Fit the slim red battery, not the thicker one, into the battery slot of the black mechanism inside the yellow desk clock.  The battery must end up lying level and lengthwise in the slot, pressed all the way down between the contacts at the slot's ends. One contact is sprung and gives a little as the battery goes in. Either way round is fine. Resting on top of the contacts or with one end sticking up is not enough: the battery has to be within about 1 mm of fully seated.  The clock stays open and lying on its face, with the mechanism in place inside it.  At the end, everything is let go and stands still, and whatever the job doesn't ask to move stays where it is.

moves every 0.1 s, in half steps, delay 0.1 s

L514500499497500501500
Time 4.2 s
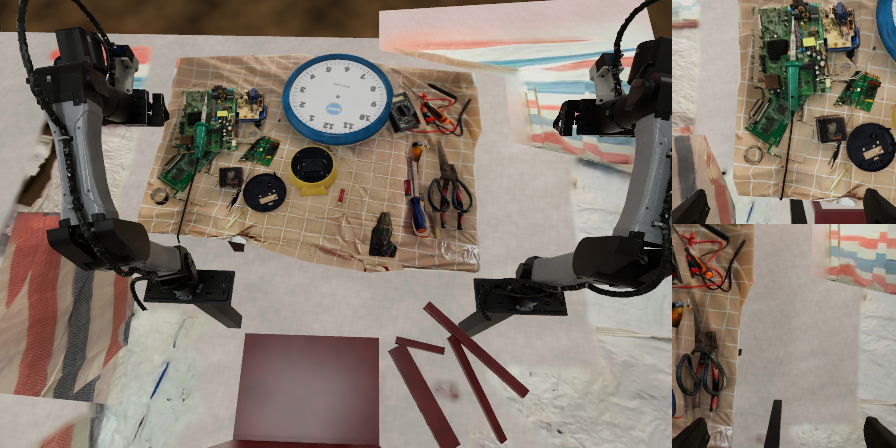C567 R620678378502587548600501494093 L399679387499587549600502498093

L530500496496502500500
L562508492490504501500
L587514485486502501500
L610532481481502501489
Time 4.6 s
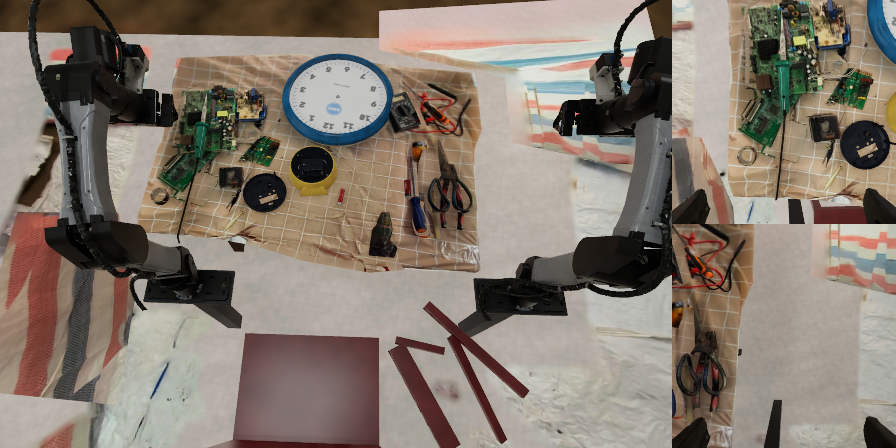C567 R620678378502587548600501494093 L408680387502588547600503492093

L620546477477496500489
L621568475476492502484
L621586475472490505489
L619596478475488507483
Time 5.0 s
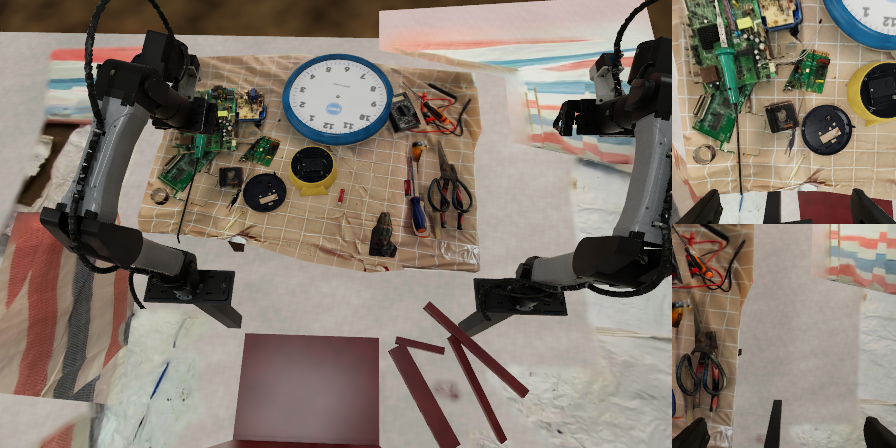C567 R620678378502587548600501494093 L429687383505592538599501484075

L621594487480488507488
L624594489483490506483
L628594491484490504488
L628596491484492504483
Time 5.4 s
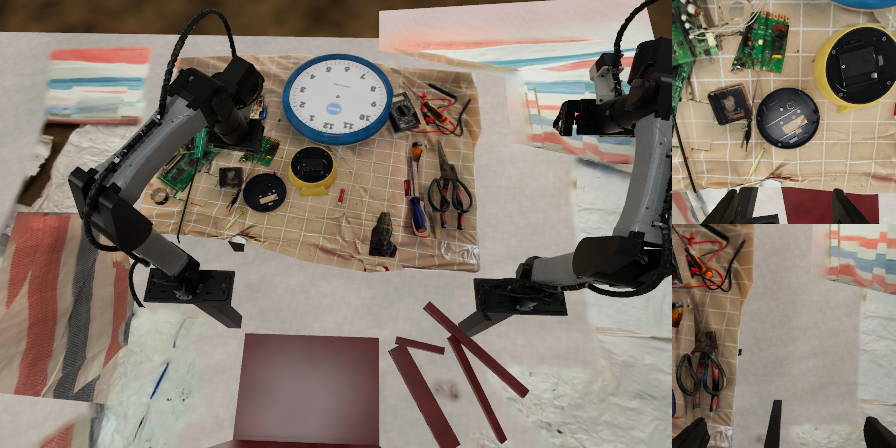C567 R620678378502587548600501494093 L455704379503597524598502481050

L629598489484492504489
L626594490482494503487
L628586491484496500492
L622580489484498500492
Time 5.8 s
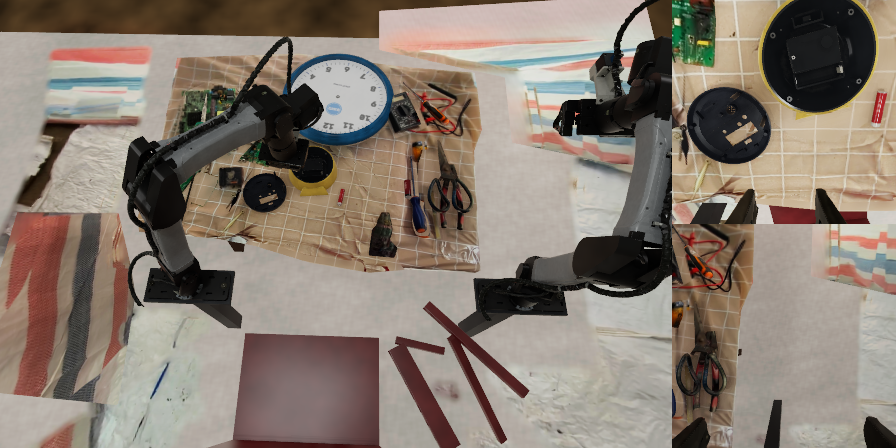C567 R620678378502587548600501494093 L476721378499599514598504479032

L610580485483498502495
L594576485483498502500
L579570483485498503500
L558556483487498502500
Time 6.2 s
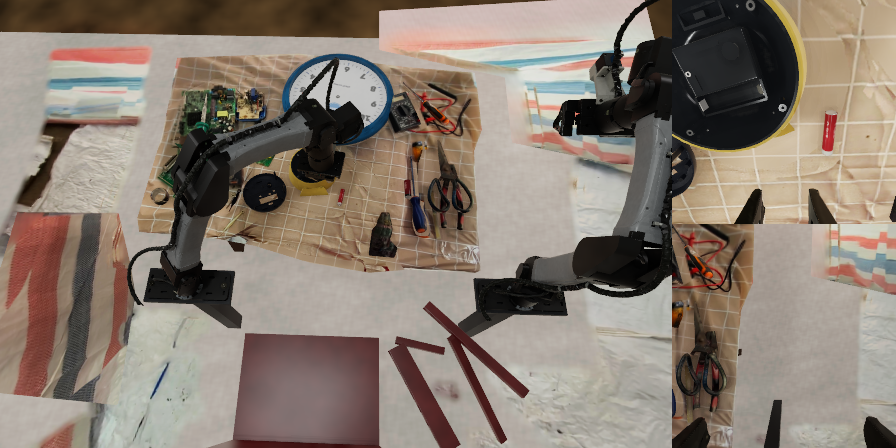C567 R620678378502587548600501494093 L493734376499600507597502478028

L546544485489498503500
L529528486492498502500
L518520489494498503500
L504512489495498504500
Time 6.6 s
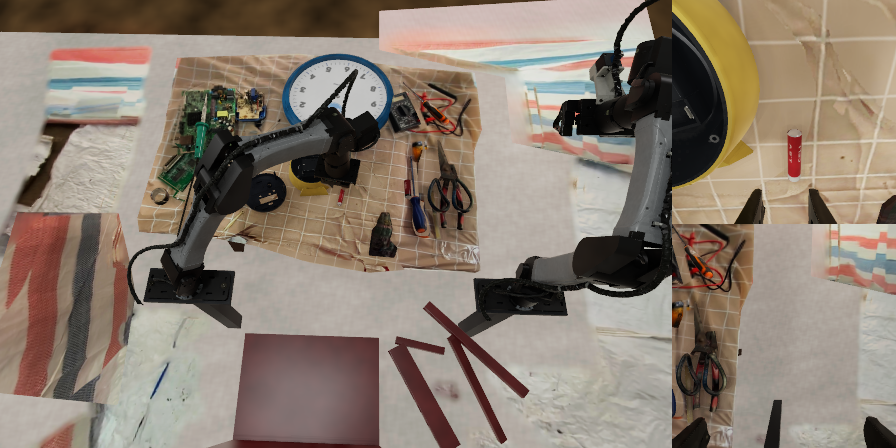C567 R620678378502587548600501494093 L500740376500600505597501477028

L499508490495498504500
L497506489495498504500
L496506491494498506500
L494506490496498507500
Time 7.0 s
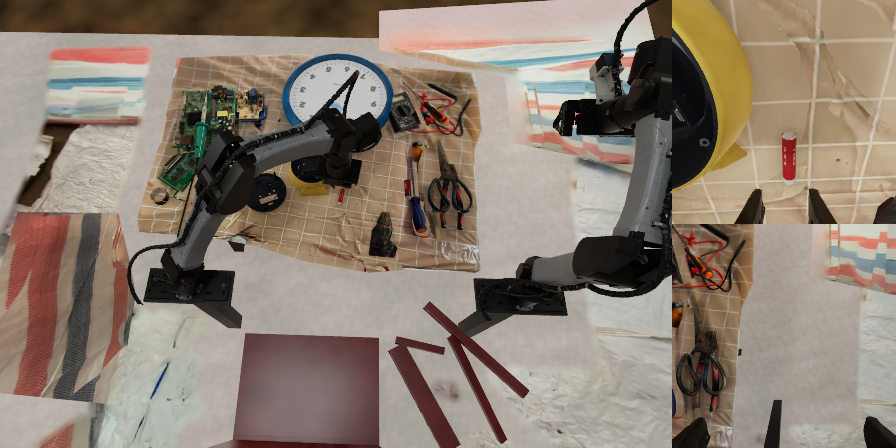C567 R620678378502587548600501494093 L501740376501600505598500478028

L494508490496500507500
L491508488496500507500
L492506491496500507500
L492504493
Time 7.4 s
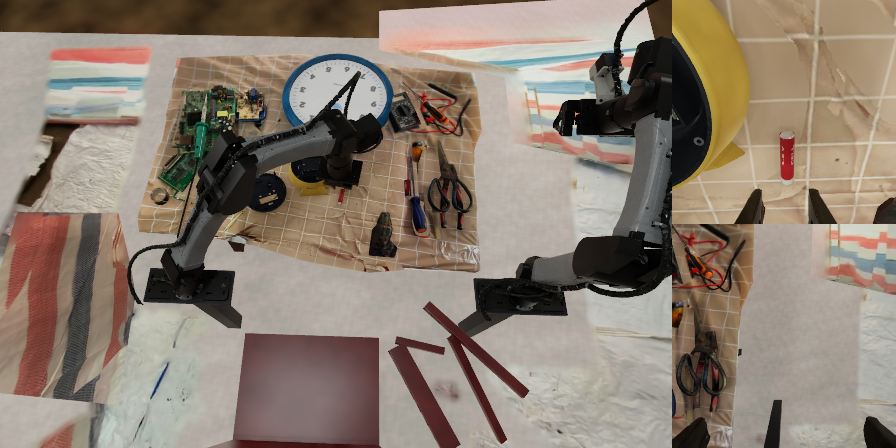C567 R620678378502587548600501494093 L501741375499600504598502478028

L495500497
hold
hold
hold
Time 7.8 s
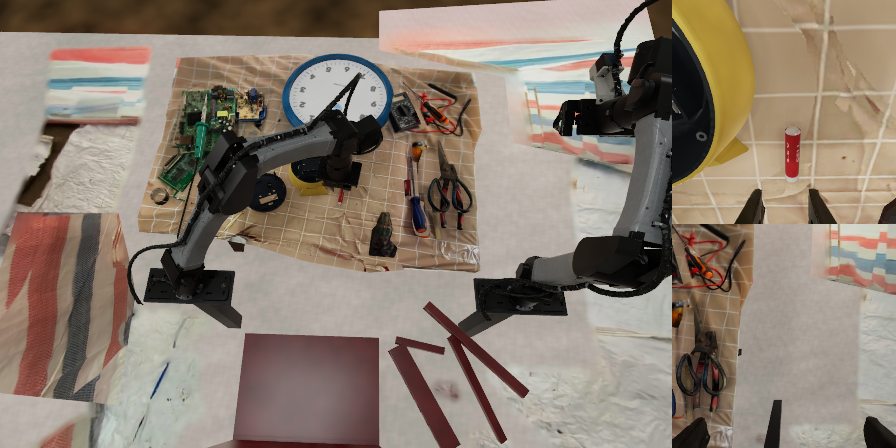C567 R620678378502587548600501494093 L500741374498600503598503478028

hold
L504506500
L506514497
L509530496
L509546496
L505558496
L501560498
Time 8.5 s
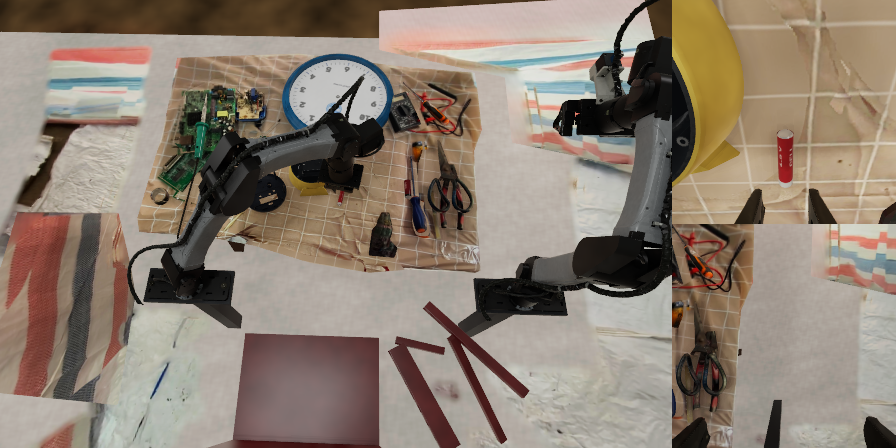C567 R620678378502587548600501494093 L501745373498600503597503478028

L502546501
L504532505
L502520504
L501516503
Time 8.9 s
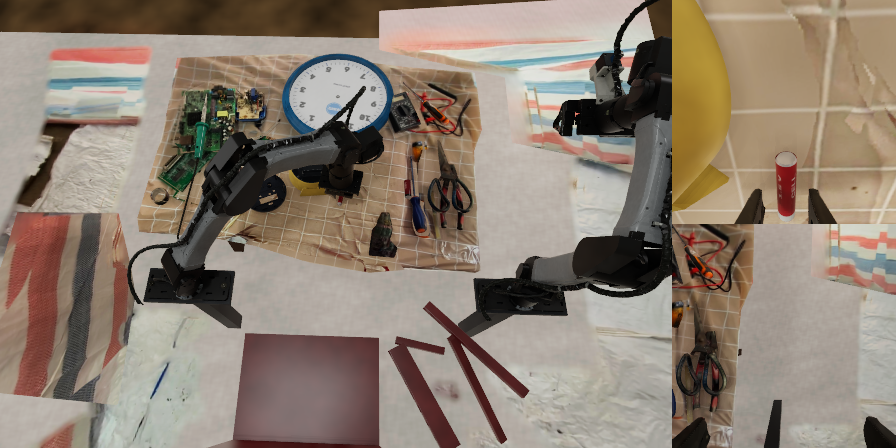C567 R620678378502587548600501494093 L501749373498600503598503478028

L497516501
L497514501
L496514500
L497512498
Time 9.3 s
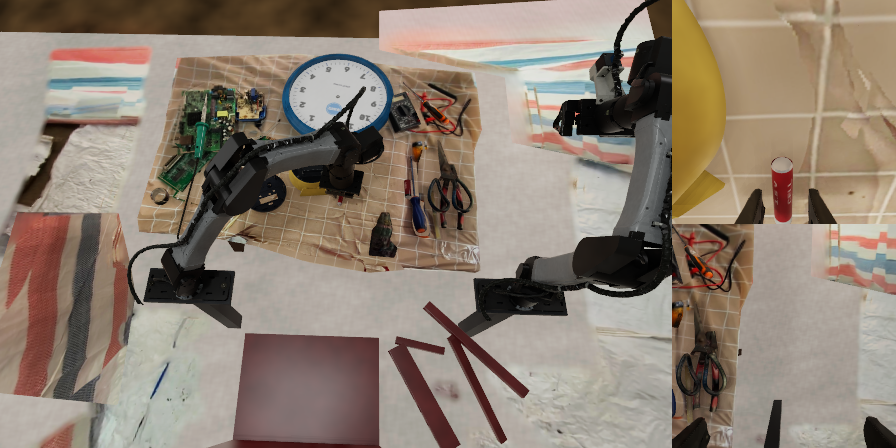C567 R620678378502587548600501494093 L501750373498600503598502478028

L497508501
hold
hold
hold
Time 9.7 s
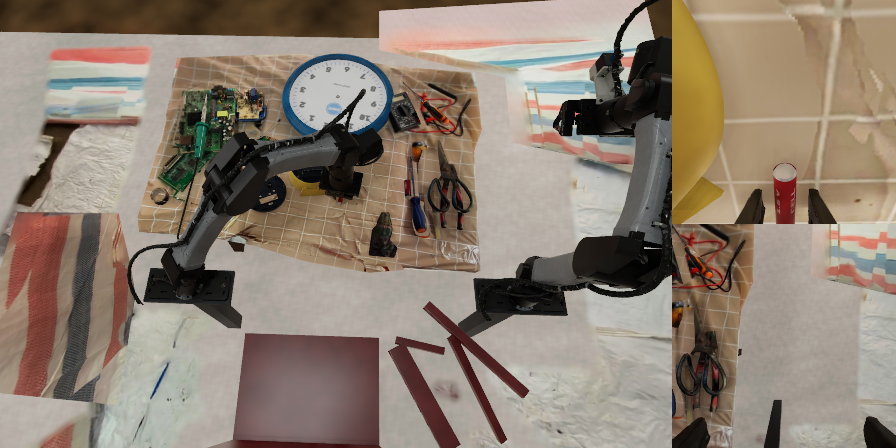C567 R620678378502587548600501494093 L501751373498600503598503478028

hold
L500500500501500498471
L500500500501500498471
L498500499500500500490
L498500499500500500490
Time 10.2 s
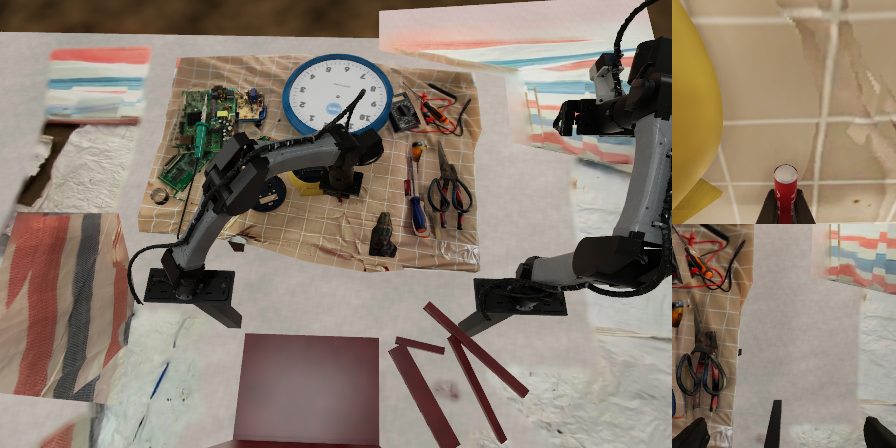C567 R620678378502587548600501494093 L501751373498600503598502478010

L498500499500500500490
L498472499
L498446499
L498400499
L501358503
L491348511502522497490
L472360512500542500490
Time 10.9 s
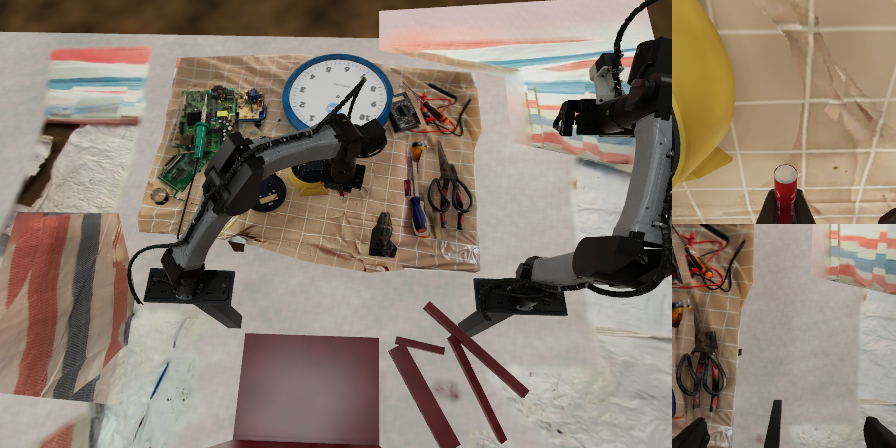C567 R620678378502587548600501494093 L504738375500600504597501477010

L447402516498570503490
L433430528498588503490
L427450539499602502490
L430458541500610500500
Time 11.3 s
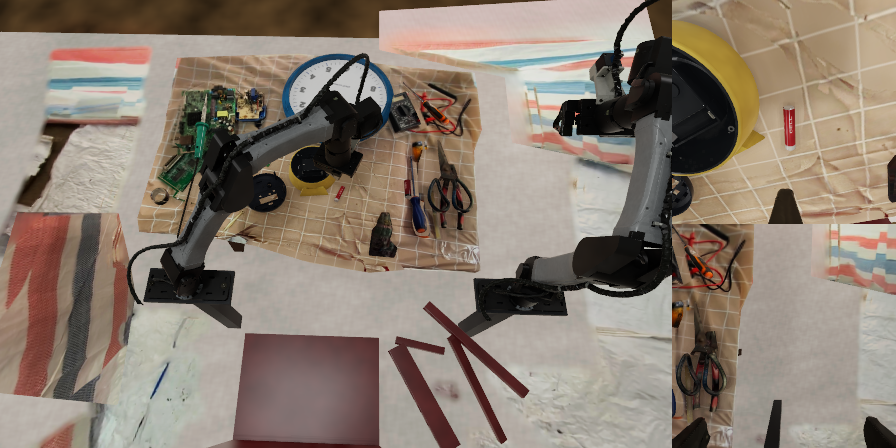C567 R620678378502587548600501494093 L497730379498600503587503450000

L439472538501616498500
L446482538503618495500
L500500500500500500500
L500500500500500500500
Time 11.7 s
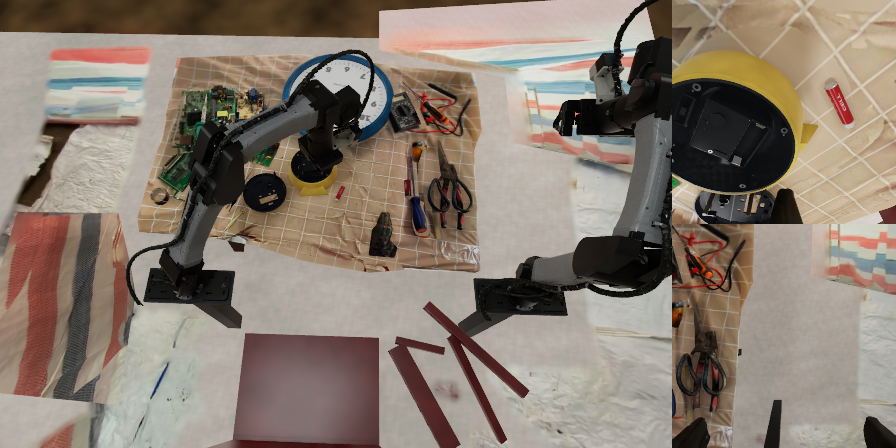C567 R620678378502587548600501494093 L486732385496600500554502416000

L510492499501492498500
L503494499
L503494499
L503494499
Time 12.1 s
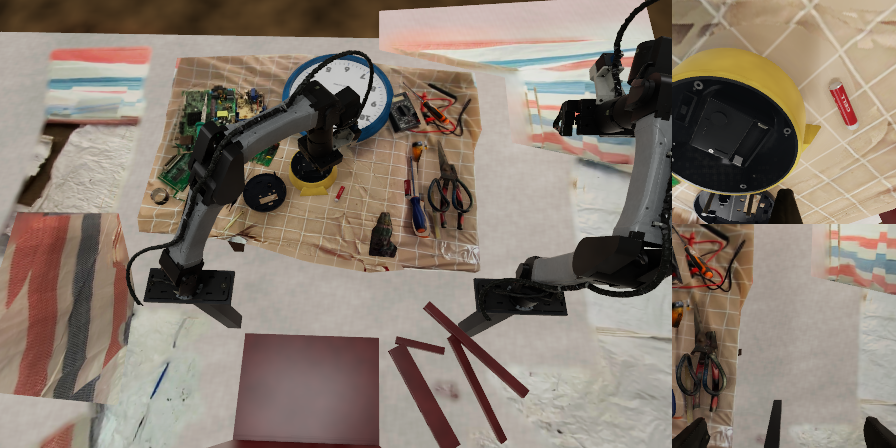C567 R620678378502587548600501494093 L487732384496600501558503418000

L514498492501488498514
L527500485502474497507
L540512479503454495515
L554524471504442493509
L557534469504434493517
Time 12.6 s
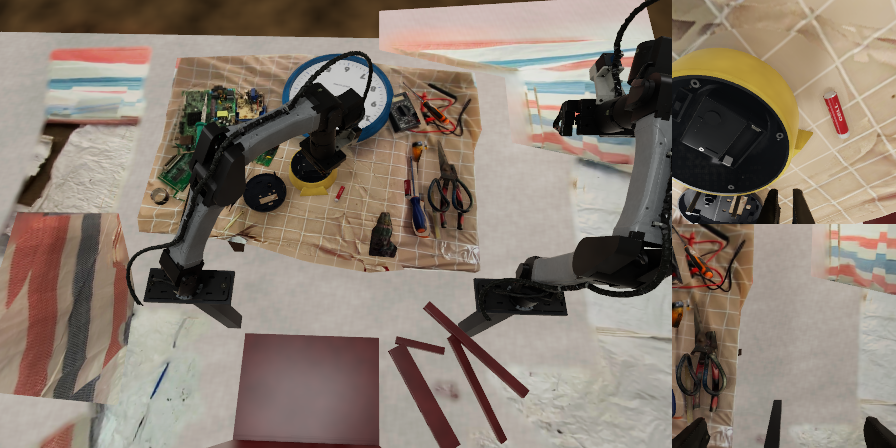C567 R620678378502587548600501494093 L491733382497600502570504428017

L556540470504430493510
L544532479504442493506
L535524488504454493500
L523512497503470495500
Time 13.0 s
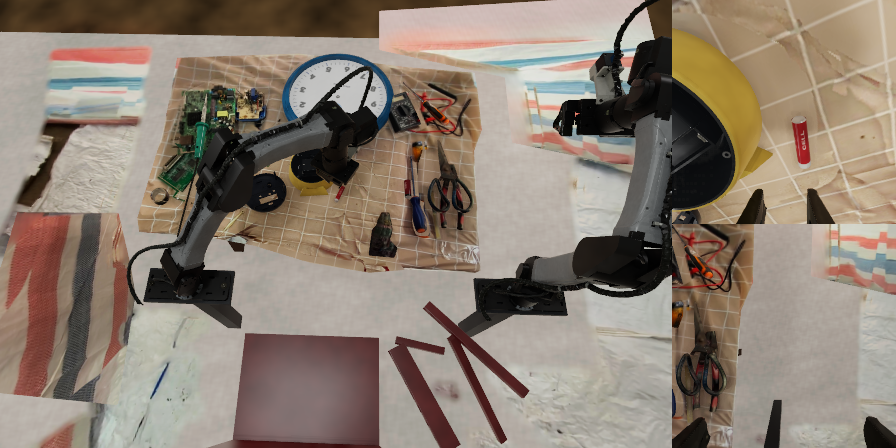C567 R620678378502587548600501494093 L497739377498600503585504447027

L515504502500482496500
L510502499499490497500
L508500498499494497500
L508498498
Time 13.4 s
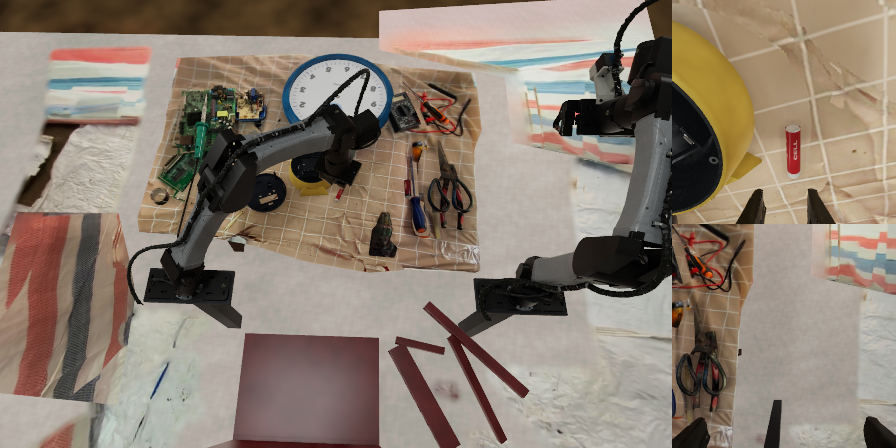C567 R620678378502587548600501494093 L499740377498600504589503455027

L508498498
L505498499
L505498499
L505498499
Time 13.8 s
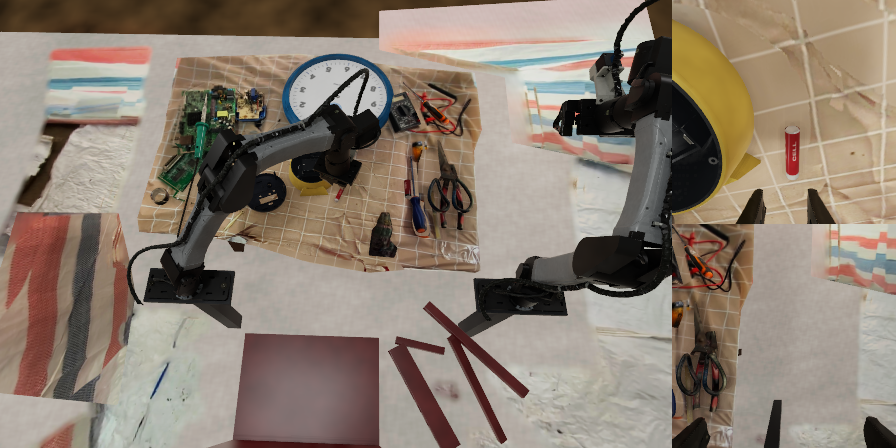C567 R620678378502587548600501494093 L499740377499600504590503457027

L504498500
L504498500
L502496501
L501496503
L501496503
L501496503
hold
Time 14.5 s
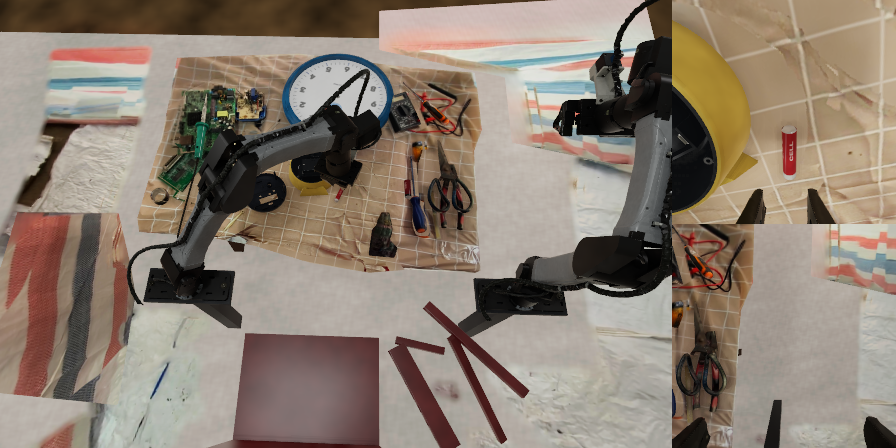C567 R620678378502587548600501494093 L499740377499600504590503457027

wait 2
L499508497
L500516496
L500532493499498502500
L498548487
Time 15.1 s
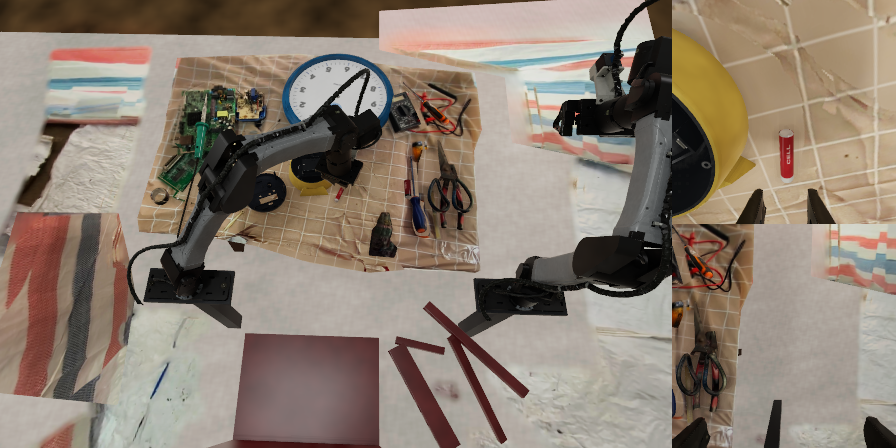C567 R620678378502587548600501494093 L500741377500600505590502457027

L498556487
L496560491
L497550494
L498538496
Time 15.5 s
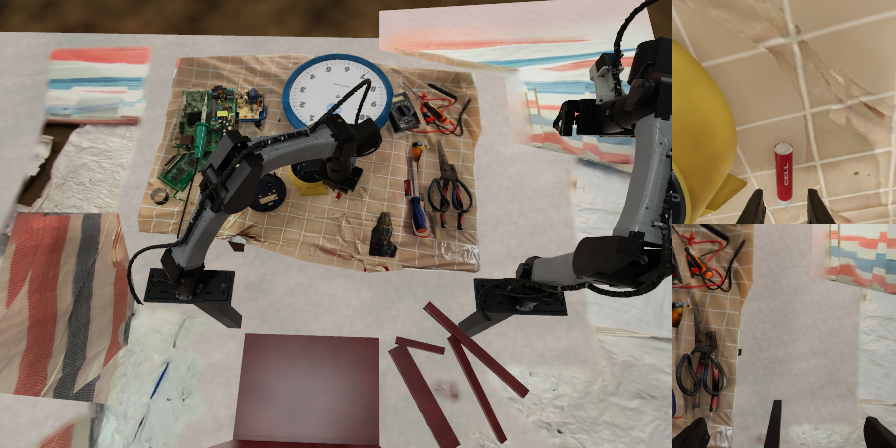C567 R620678378502587548600501494093 L500747376499600504590502457027

L498524496
L496518495
L492518493
L491516492
